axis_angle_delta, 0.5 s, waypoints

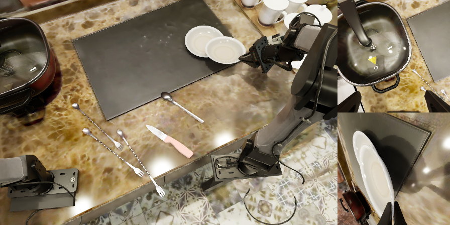R 357 -359 79, 46 52 -72, -56 -46 -69, 4. L 277 355 315, 46 1 -89, -2 -100 -2, 92. Camera -107 -54 713, 40 -4 -91, -9 -100 0

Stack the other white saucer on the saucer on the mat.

right position: 7.4 6.2 0.2; rotation: 0.06 -0.85 -0.52 7.2; gripper: 0.0
left position: 0.0 0.0 0.0
